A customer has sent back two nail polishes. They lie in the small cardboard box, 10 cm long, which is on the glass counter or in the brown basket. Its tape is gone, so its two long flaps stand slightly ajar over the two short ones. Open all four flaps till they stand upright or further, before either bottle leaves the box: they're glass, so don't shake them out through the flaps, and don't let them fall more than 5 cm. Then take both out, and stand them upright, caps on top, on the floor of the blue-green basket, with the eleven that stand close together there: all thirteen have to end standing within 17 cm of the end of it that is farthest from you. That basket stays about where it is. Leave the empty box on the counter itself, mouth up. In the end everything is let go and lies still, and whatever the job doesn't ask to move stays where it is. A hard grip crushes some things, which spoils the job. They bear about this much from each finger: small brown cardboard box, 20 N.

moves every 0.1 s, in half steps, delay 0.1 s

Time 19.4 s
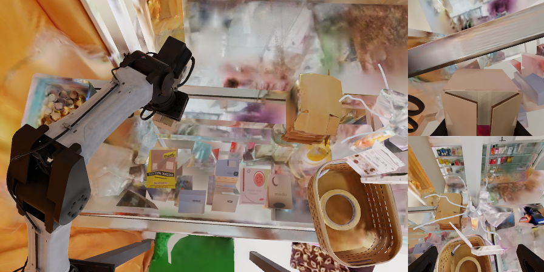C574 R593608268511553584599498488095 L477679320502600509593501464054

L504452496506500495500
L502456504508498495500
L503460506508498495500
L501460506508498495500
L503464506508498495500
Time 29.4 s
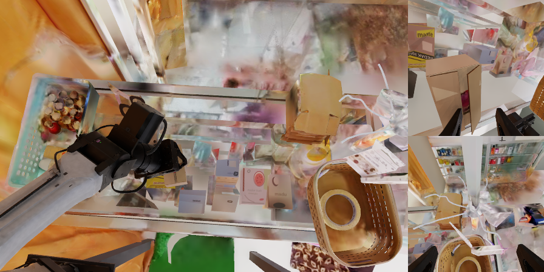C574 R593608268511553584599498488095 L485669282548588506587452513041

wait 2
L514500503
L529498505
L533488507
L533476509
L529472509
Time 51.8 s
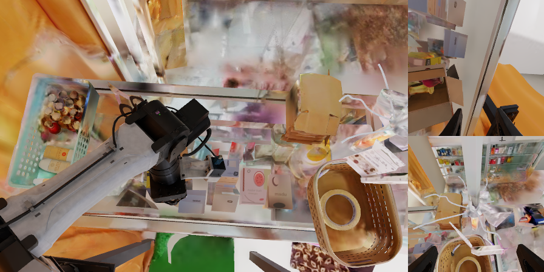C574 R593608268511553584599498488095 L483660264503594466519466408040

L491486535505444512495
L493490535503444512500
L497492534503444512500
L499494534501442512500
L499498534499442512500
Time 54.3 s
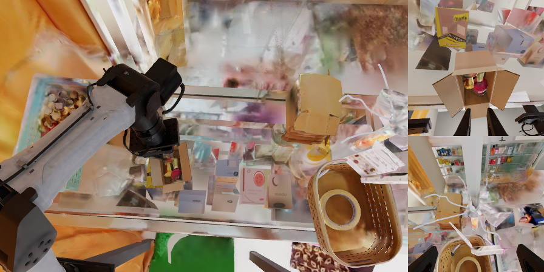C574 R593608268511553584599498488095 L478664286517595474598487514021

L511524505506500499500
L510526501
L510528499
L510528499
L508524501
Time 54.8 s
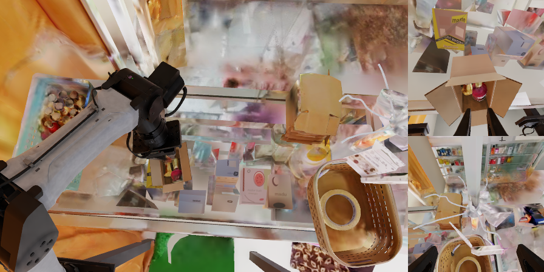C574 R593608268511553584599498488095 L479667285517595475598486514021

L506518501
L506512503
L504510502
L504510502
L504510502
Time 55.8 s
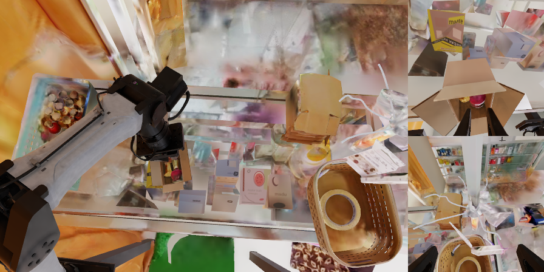C574 R593608268511553584599498488095 L481670285518596476598485514021

hold
hold
hold
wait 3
L500512496500498500495
L501526494500496500495
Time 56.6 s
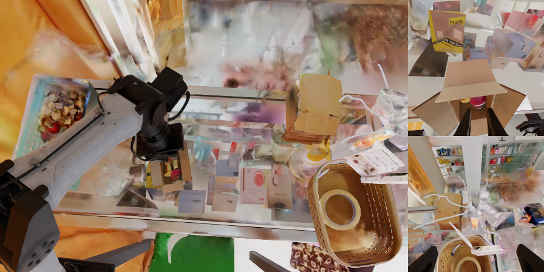C574 R593608268511553584599498488095 L480670285517596476598486514019

L503536492
L510534497
L513524505506498495500
L511518509506498495500
L506510516
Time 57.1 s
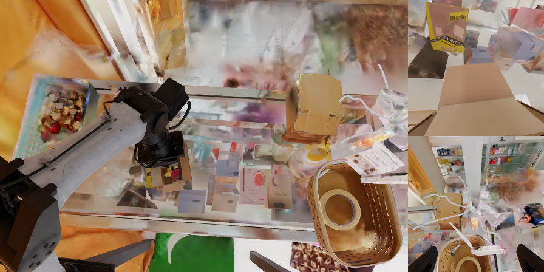C574 R593608268511553584599498488095 L480677283516596476598487515016

L504506520
L502504520
L502504520
L505504512
L506504503
L506502501
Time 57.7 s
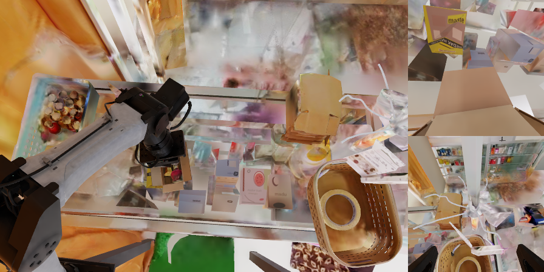C574 R593608268511553584599498488095 L481677283517596477598486515016

L506504495
L503504492
L503502490
L505496493
L506492497
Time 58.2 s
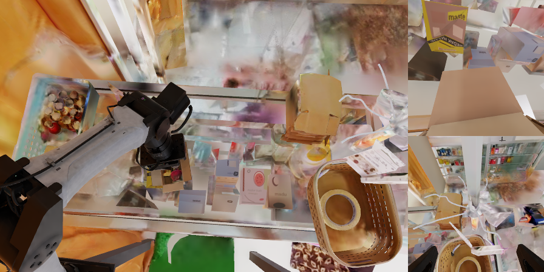C574 R593608268511553584599498488095 L481679282516596476598487515016

L504490500
L502490502
L502488502
L502488502
L502490504
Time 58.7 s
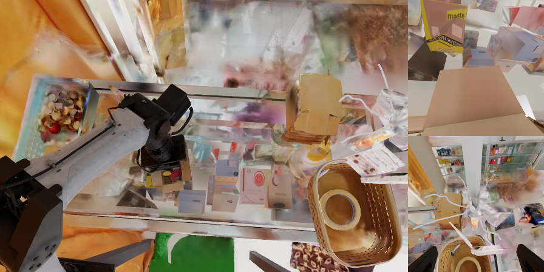C574 R593608268511553584599498488095 L481679281517596476598487515016

L502492504
L500498502
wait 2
L502498502502500496500
L504498504501500490500
L504502502501500490500
L508506497499500492500
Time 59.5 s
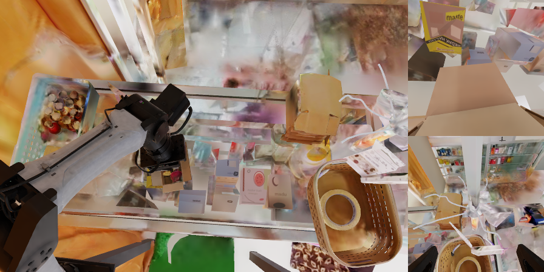C574 R593608268511553584599498488095 L481678281518596478598485515016

L508506495
L508504495
L506506495
L506506495
L506508497
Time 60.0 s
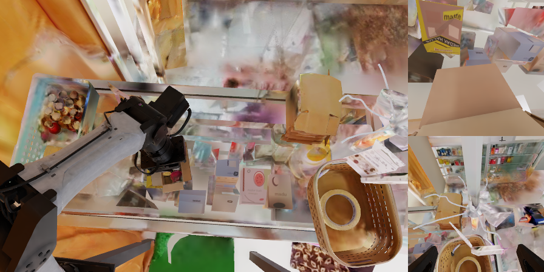C574 R593608268511553584599498488095 L481679281520596478597483515016

L506510499
L506508501
L506508499
L504506498
L504506496
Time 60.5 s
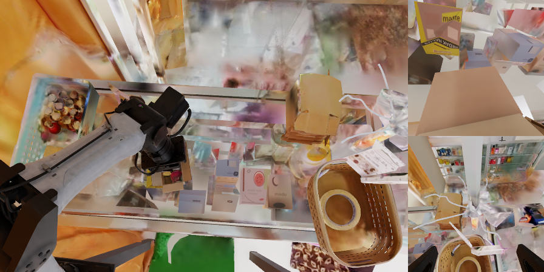C574 R593608268511553584599498488095 L482680281520596479597482515016

L504506496
L504506496
L504506496
L502506496
L502506498
L500508498
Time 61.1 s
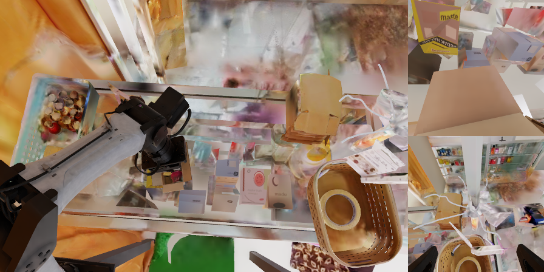C574 R593608268511553584599498488095 L482680281522595479597481515016

L500506498
L500506498
L498506500
L498500500
L498494502498500504500
L497490508
L493488513
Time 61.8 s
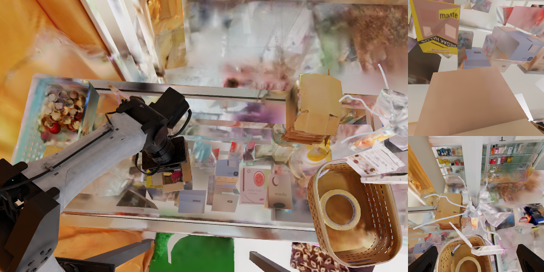C574 R593608268511553584599498488095 L482681281522595478597481516016

L493490513
L495490513
L499494506
L500496502
L500498502
L500502502
L500502504
hold
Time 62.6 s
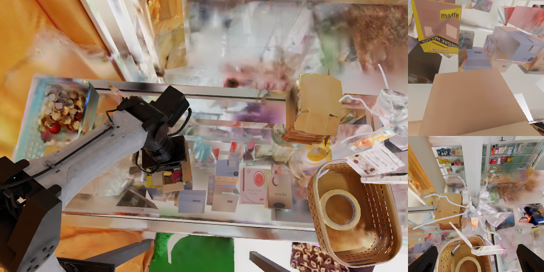C574 R593608268511553584599498488095 L482681281521595477597482516016

L498502502
L498502502
L498502502
L496502502
L496502502
L496502502
hold
L498502502502500500495
L498500502502500500495
L498500500502500500495
L500500500502500500495
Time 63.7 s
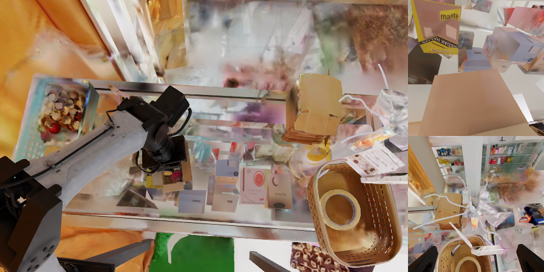C574 R593608268511553584599498488095 L482681281521595477597482516014

L500500500502500500495
L496474504502500500508
L493448507
L488416505509500513500
L486388505516500525500
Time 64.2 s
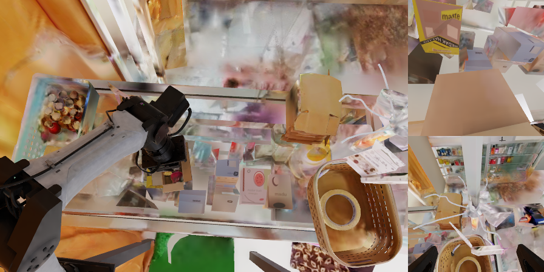C574 R593608268511553584599498488095 L482680281520595477597484516013

L484368506525498532500
L480364498528496536500
L477400490519496528500
L473438489508494521500
L475464488501494512500
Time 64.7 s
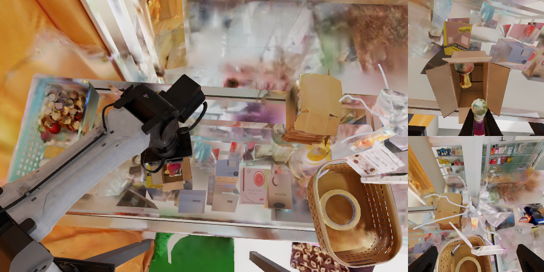C574 R593608268511553584599498488095 L481663284504600491599497513013

L483470492501496506500
L492470497
L496470498
L498472500
L500476500
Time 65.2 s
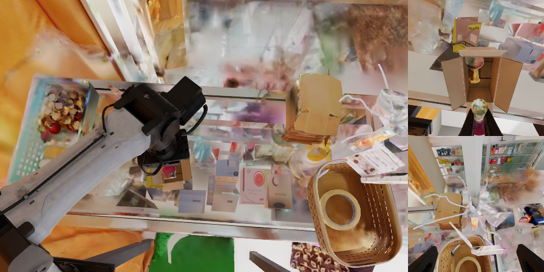C574 R593608268511553584599498488095 L479661282499600490599503514013

L500486500
L500494500
hold
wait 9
L477480510514506499500
L450460521530512497500
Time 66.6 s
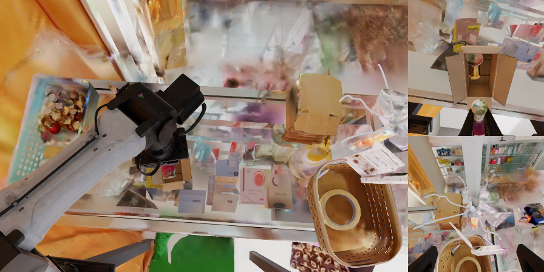C574 R593608268511553584599498488095 L479658282500600492599501515013

L426440527542518496500
L414430530548522495500
L419442534548524497500
L421460536546526500500
L445482529534522503500
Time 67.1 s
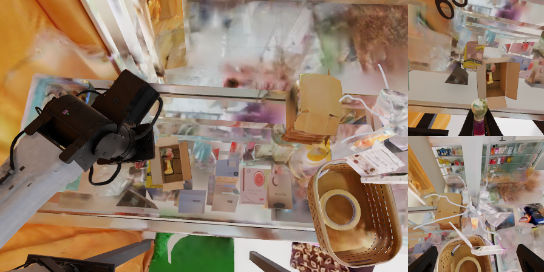C574 R593608268511553584599498488095 L464646286505599516599493507013

L445488533536522503500
L441490538540524500500
L449494533534520501500
L445488539538520500500
L446490545542524498500
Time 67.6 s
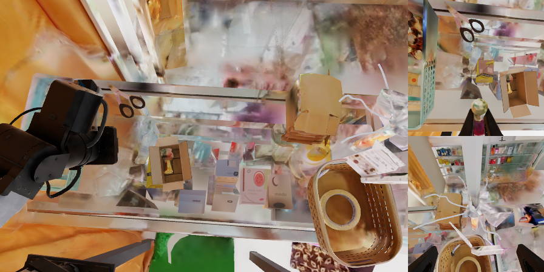C574 R593608268511553584599498488095 L450643289508593535600492498013

L453498537536524499500
L449492539540524496500
L454486547544530496500
L466490539540528496500
L458488544544528496500
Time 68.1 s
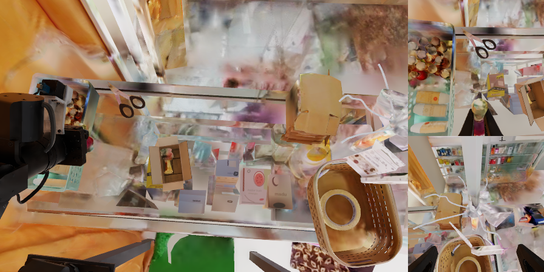C574 R593608268511553584599498488095 L435643294511585552599493490013

L456484546548532495500
L468484541542530496500
L466490543548532495500
L468494545554536495500
L468522539558536494500
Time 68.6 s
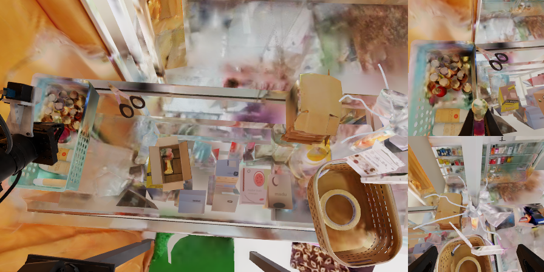C574 R593608268511553584599498488095 L422644298518573566598493481013

L478532538558536498500
L498526538556536501500
L508518537546530502500
L511506533540524502500
L511504527532520503500
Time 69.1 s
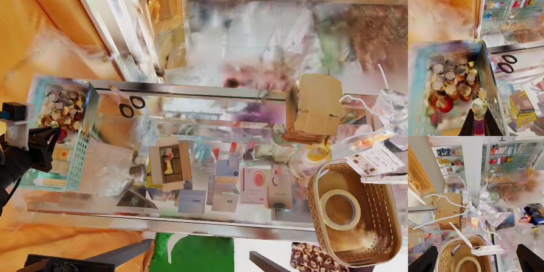C574 R593608268511553584599498488095 L415656301528559576595493470013

L510506521526516504500
L509508515520512504500
L509506511518510502500
L509508509516510502500
L509508507514510501500
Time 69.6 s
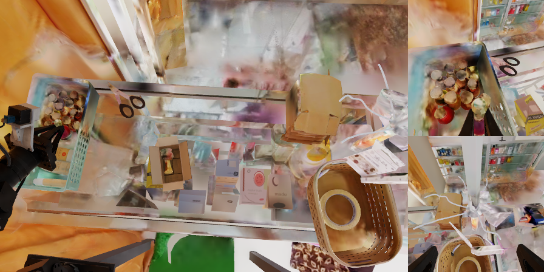C574 R593608268511553584599498488095 L415660303530554579594497467013

L509510505512510501500
L509510505512510501500
L511506505512508501500
L512502503510508501500
L512498503510508501500
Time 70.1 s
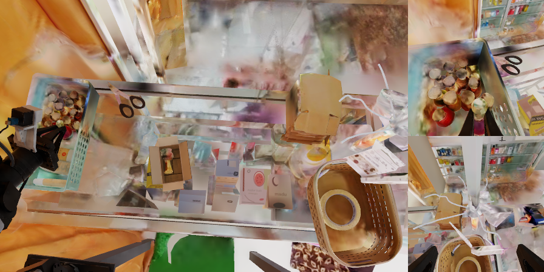C574 R593608268511553584599498488095 L415663304530552580594497466013

L512496503510508501500
L512498503508508501500
L512498501508508499500
L510498501506508499500
L508498501506506499500
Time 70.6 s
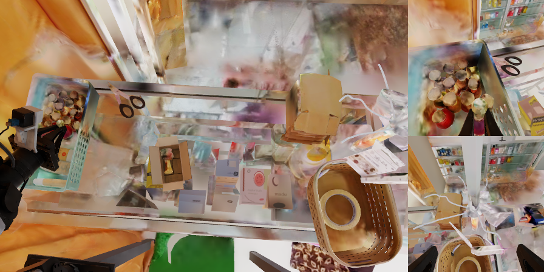C574 R593608268511553584599498488095 L415662304531551581594498465013

L506496501504504500500
hold
hold
hold
hold
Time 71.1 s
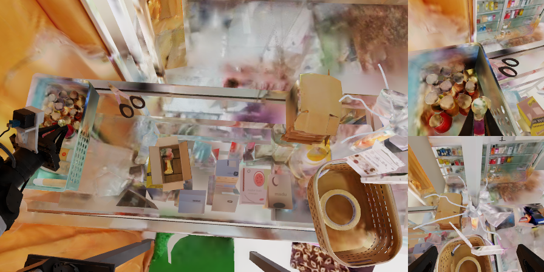C574 R593608268511553584599498488095 L416662304533548581593499463013

hold
L498518500
L498530502
L498538502
L498532504
L495518507
L495506509506500503500
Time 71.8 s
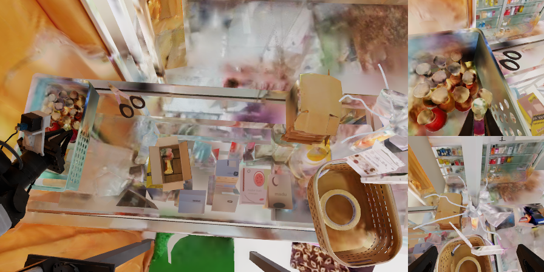C574 R593608268511553584599498488095 L416668303534550579593497463013

L497506506506500503500
L499508506
L498514502
L498516502
L498508502
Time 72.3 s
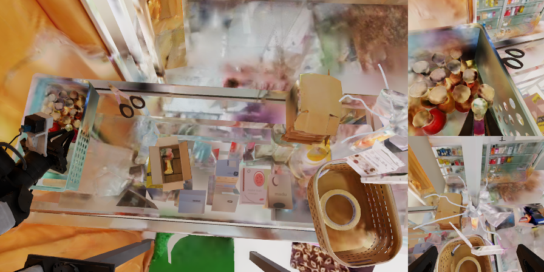C574 R593608268511553584599498488095 L416671304533549581593499462013

L498508500
L498508498
L500508496
L500508496
L500508496
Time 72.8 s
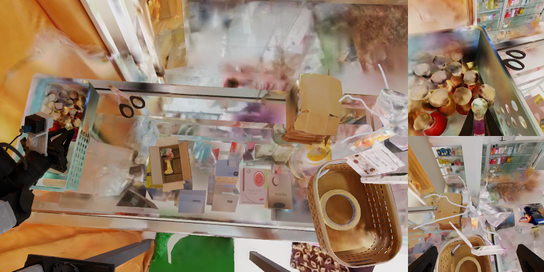C574 R593608268511553584599498488095 L416671305533547581593500462013

L500508496
L500508496
L500508496
L500508498
L500508498
L500508496
L498508496
L500508496
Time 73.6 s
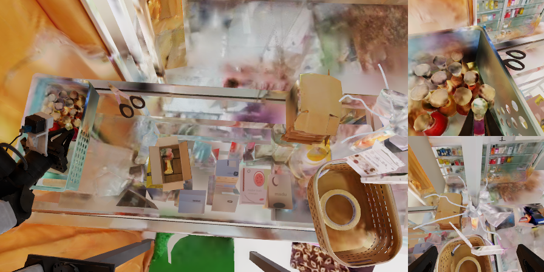C574 R593608268511553584599498488095 L416671305533547582593500462013

L497506492
L495506488492498501500
L495508488492500501500
L495510488494498501500
L493506495
L494500501
L494498501
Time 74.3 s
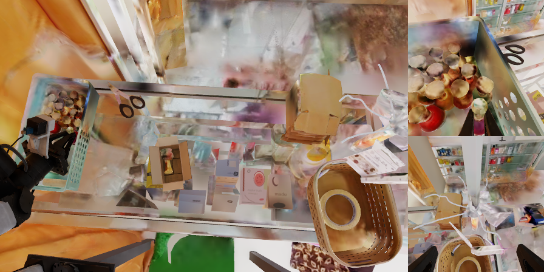C574 R593608268511553584599498488095 L416673303534550580592498462013

L494498503
L494498501
L494498501
L494498501
L494498501
L494500503
L496500502
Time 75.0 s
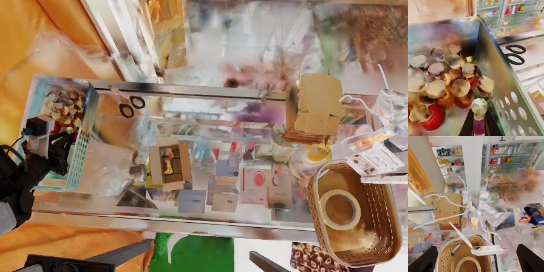C574 R593608268511553584599498488095 L416673303533550580593499462013

hold
hold
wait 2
L498502500
L498504500500500500514
L500502500498500500510
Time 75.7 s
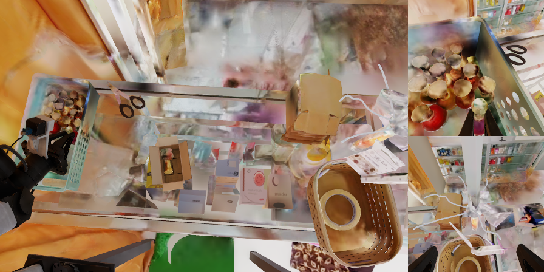C574 R593608268511553584599498488095 L415673303533550580593499463016

hold
L502490504
L504490504
L504490504
L502490504
L500482498
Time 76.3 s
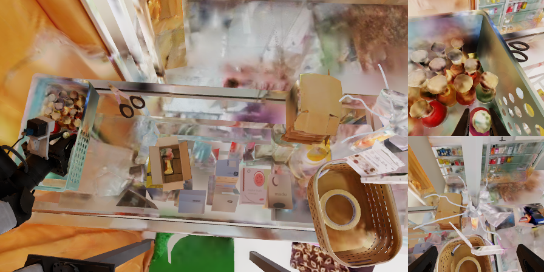C574 R593608268511553584599498488095 L415675303532551580593499463024

L497472494
L495464490
L493460491
L499424492504506500500
L506388495504508500500
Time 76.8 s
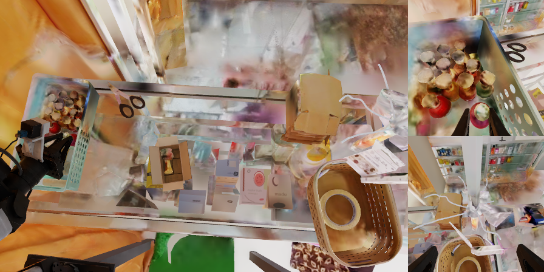C574 R593608268511553584599498488095 L414671300531552580594499465024

L516388496505520512500
L525418490500532520500
L538466478488540525495
L546482474485544528495
L554478475491546531500
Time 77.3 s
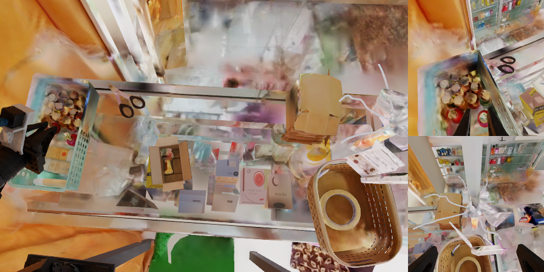C574 R593608268511553584599498488095 L415652301534553577588511454020

L558474476495548535500
L554480477497546536500
L548486479500544538500
L544492480500544540500
L544496482500544540500
